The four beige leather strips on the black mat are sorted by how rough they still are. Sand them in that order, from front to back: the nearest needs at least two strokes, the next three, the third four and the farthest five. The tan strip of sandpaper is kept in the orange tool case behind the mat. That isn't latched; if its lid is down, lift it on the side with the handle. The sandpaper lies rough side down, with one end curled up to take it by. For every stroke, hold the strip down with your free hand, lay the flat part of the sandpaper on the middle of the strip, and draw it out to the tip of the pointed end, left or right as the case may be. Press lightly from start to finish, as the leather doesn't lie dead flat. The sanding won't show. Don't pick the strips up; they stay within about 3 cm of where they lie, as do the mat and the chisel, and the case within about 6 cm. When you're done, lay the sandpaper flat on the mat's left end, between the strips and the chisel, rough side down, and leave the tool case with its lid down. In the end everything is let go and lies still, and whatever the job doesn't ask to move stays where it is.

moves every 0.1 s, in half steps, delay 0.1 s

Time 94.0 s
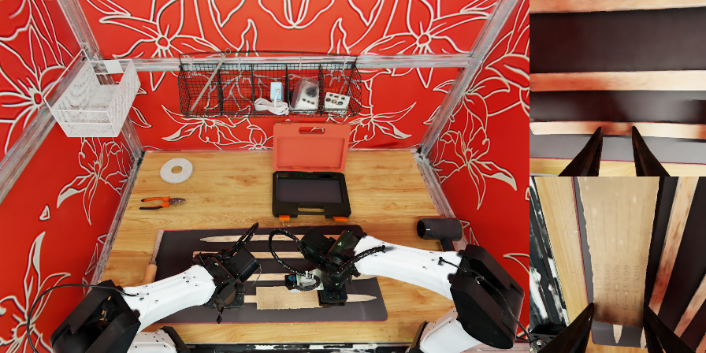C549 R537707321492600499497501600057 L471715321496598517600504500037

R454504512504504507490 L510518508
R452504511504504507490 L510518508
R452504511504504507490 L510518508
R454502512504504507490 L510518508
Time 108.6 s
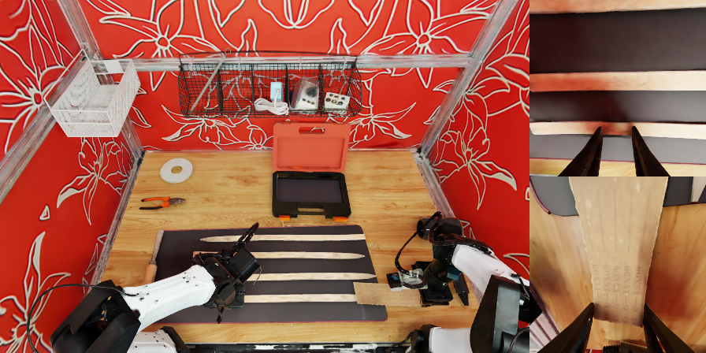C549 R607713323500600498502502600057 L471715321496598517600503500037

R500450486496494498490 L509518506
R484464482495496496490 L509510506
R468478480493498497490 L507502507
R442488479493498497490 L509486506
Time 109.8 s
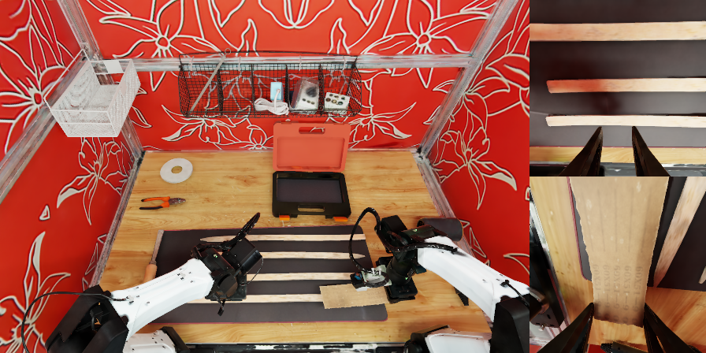C549 R581706323503600497493504600058 L473707324498598519600502501037

R422492518501510497490 L510480539
R441494515502510499490 L510484531
R442492520502512499490 L511488533
R437492523503512501490 L511490533
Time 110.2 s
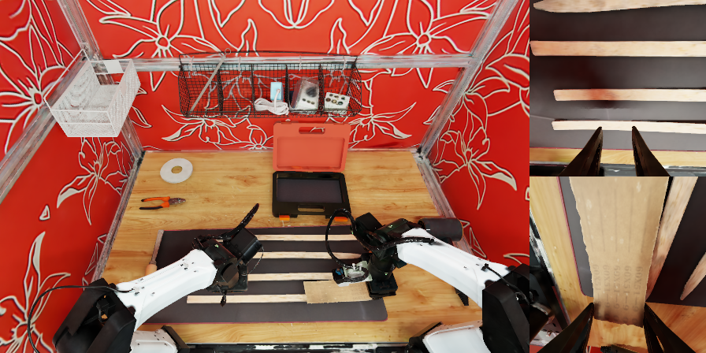C549 R570705325504600496495504600058 L474705328498598519600502501037

R419492529502508499490 L512490542
R439494519503508501490 L512490535
R439494519503508501490 L511490529
R436492521502508499490 L512492523
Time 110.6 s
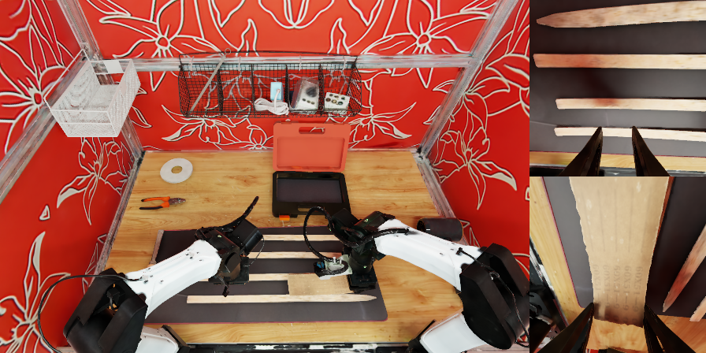C549 R559705329505600496496504600058 L474705333497598518600503501037

R421492528 L512492523
R443494519 L511492521
R449498513499506498490 L508492516
R452500511498506497490 L508492514
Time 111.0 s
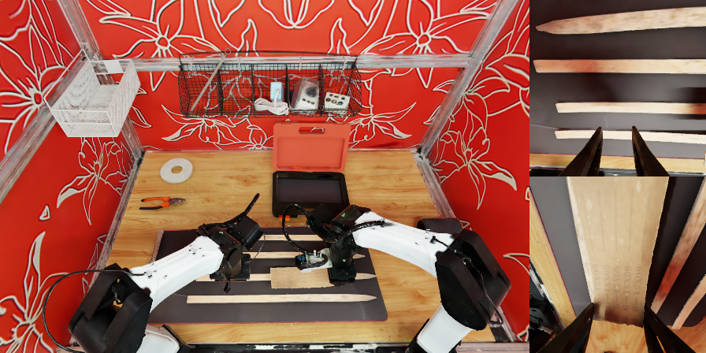C549 R547704334504600498497503600058 L475705335497598518600503501037

R444500516 L507492512
R461500510 L509492511
R473500505 L509492511
R479502504 L506494510
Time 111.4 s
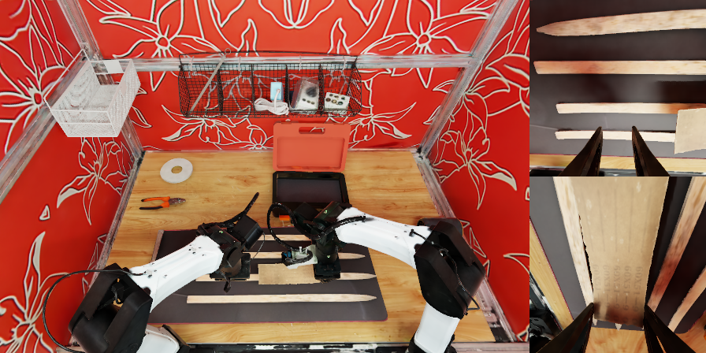C549 R539705336505600497498503600058 L475704335497598518600503500037

R475504506 L504498507
R477504505
R482502504
R487500501
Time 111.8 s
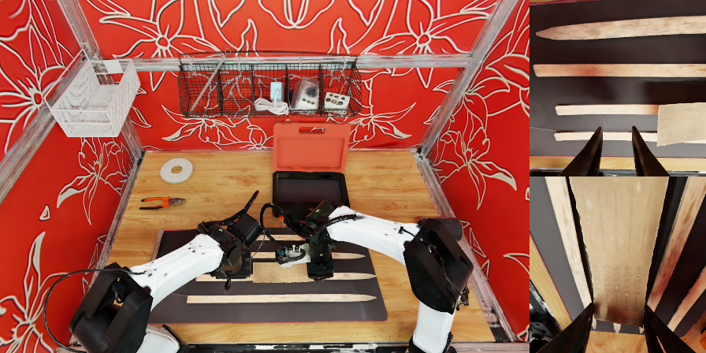C549 R535706337505600497499503600058 L476704336498598518600502500037

R488500500
R488502500
R485502502
R489502502
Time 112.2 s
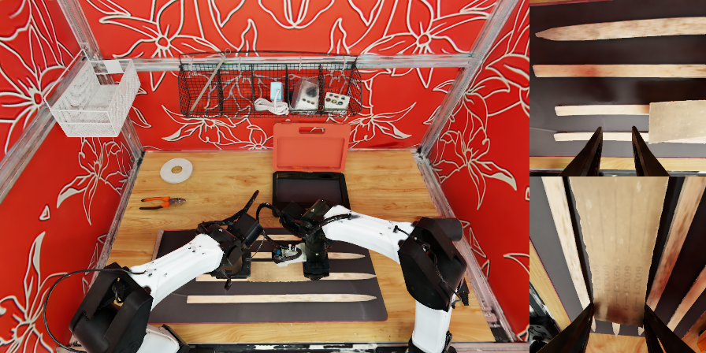C549 R532706338505600497499503600058 L476704336499598518600502500037

R496500500
hold
hold
hold
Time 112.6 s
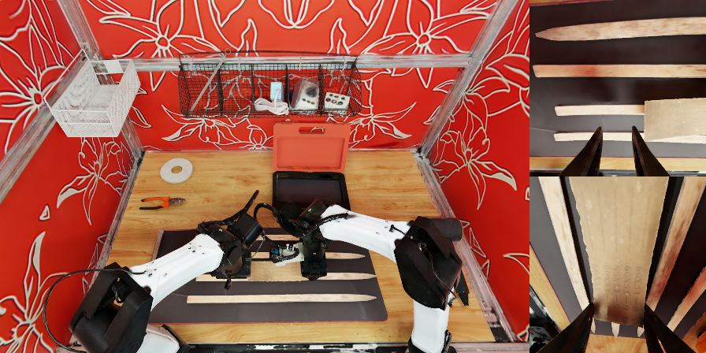C549 R531706338505600497499503600058 L476704336499598518600501500037

hold
hold
hold
R502500499499504498490
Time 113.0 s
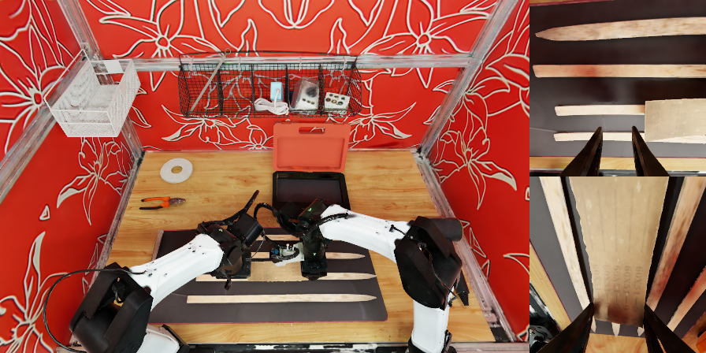C549 R531706338506600497500503600058 L476704336499598518600501500037

R503500498499510498490
R506500494499522498490
R509498492499532498490
R514498489499542498490
